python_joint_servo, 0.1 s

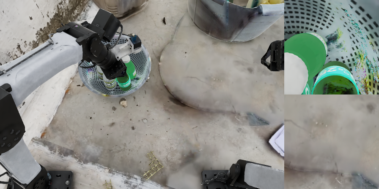R joints -13 78 97 -84 -6 -11, 275 -354 305, 44 0 -90, -1 -100 -1, 61. L joints -31 107 88 -51 11 27, 354 59 128, 18 -34 -92, -87 -49 1, 36. Camera -19 -6 742, 41 -1 -91, -1 -100 1
right.servo_j([-0.226, 1.355, 1.692, -1.471, -0.099, -0.192])
right.gripper.move(0.061)
left.servo_j([-0.536, 1.873, 1.532, -0.882, 0.199, 0.477])
left.gripper.move(0.036)

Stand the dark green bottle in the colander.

left.servo_j([-0.535, 1.873, 1.548, -0.899, 0.199, 0.474])
left.gripper.move(0.037)
